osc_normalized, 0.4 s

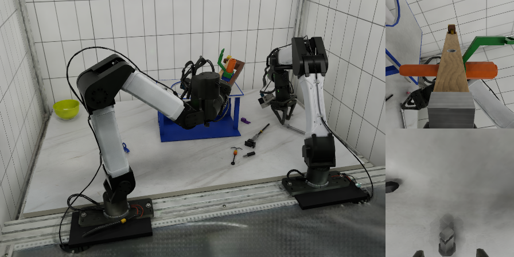R 372 -378 33, -20 -12 -97, 53 -85 0, 40. L 218 -57 264, 87 -50 0, -13 -23 97, 24. Camera -759 259 685, 85 -19 -49, -22 -98 0

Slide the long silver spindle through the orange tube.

[-0.015, -0.006, -0.055, 0.000, 0.000, 0.000, 0.11, 0.000, 0.000, 0.000, 0.000, 0.000, 0.000, 1.00]
